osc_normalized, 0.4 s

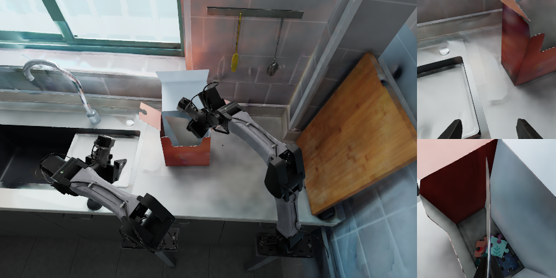R 373 128 201, 23 62 -75, 90 -43 -8, 3. L 205 360 231, 77 -26 -58, -31 -95 1, 53. Camera -171 42 967, 54 1 -84, 5 -100 2

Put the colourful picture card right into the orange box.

[-0.001, 0.000, -0.016, -0.011, 0.000, 0.004, 1.00, 0.000, 0.000, 0.000, 0.000, 0.000, 0.000, -0.16]
